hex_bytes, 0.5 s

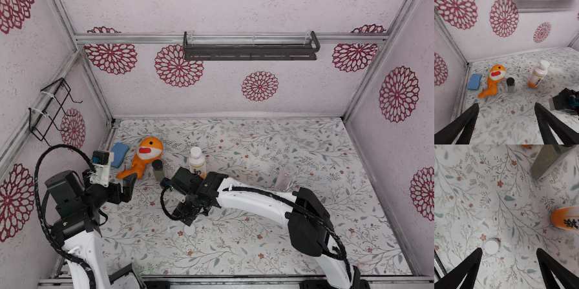R -104 780 375, -36 90 24, 45 -6 89, 84. L -290 623 400, 23 41 88, 97 1 -26, 85. Camera 878, 0 77 64, 100 0 0

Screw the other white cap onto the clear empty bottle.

7CC71186184D63C79B1198007FF80080E8607E8107
